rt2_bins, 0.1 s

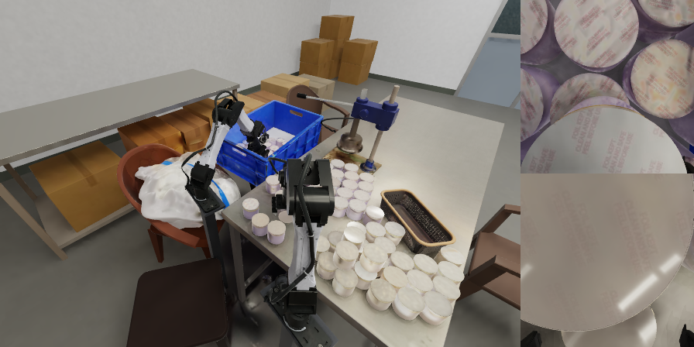R 227 -2 28, 14 20 -97, 82 -57 0, 84. L 464 508 -71, 40 12 -91, 30 -95 0, 87. Camera -232 -451 732, 46 63 -62, 81 -59 0

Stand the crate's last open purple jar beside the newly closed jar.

0 128 128 128 128 128 128 21 128 128 127 128 128 128 12
